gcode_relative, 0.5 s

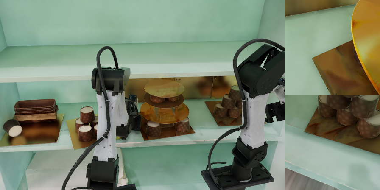R 142 -411 141, 77 14 -62, 17 -98 -1, 91. L 413 45 12, 79 -45 -42, -50 -87 0, 0. Camera -571 253 680, 85 -21 -48, -24 -97 0

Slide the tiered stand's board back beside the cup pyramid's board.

T1 G91 G1 X0.0 Y0.0 Z0.0 A0.0 B0.0 C0.0 S91.8
T2 G91 G1 X2.3 Y-9.4 Z-1.0 A0.1 B-0.1 C-2.0 S0.0
